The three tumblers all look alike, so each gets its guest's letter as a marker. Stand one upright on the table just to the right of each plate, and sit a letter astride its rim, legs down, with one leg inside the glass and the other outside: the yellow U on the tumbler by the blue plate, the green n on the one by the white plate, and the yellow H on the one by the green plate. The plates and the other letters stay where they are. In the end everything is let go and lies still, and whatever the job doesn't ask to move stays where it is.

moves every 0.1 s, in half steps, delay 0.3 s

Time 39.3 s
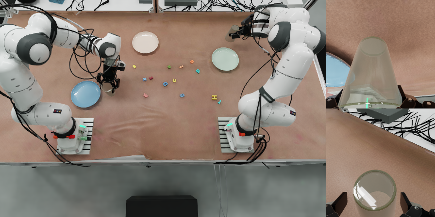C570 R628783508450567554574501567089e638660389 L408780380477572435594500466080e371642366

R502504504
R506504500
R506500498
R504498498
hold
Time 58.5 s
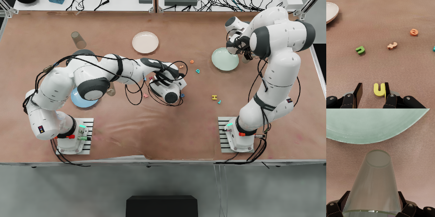C570 R657780454567574489516501599079e611646377 L517792412508571570599503485042e423668350

L524526513500498494500
L524524511500498494500
L522520511500500494500
L522518511500500492500
L520516511500498492500
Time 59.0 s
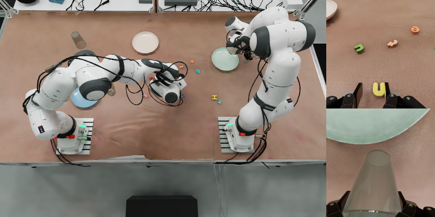C570 R657780454567574489516501599079e611646377 L517795412508571570599503485042e424670350

L520514509498498492500
L520514509498498494500
L518514509
L514512507
L508508504
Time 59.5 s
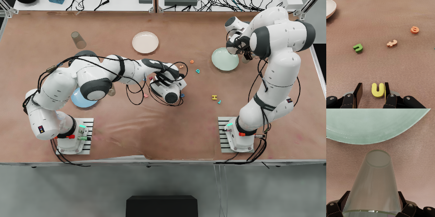C570 R657780454567574489516501599079e611646377 L518796413509571570599502485042e425671351

L504504500
hold
L498494500
L498494498
L496496498
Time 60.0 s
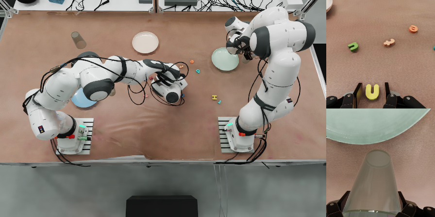C570 R657780454567574489516501599079e611646377 L520798414510571570599500486042e426674351

L496496498
L496496498
L496496498
L496496498
L496496498
L496496498500500500465
L496496498500500500465
L496496498500500500466
L496496498500500500483
L494498498500500500485
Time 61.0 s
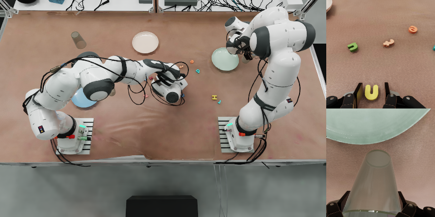C570 R657780454567574489516501599079e611646377 L521798414510571570599500486032e426674351

L494500498500500500485
L494500498500500500485
L496500498
hold
hold
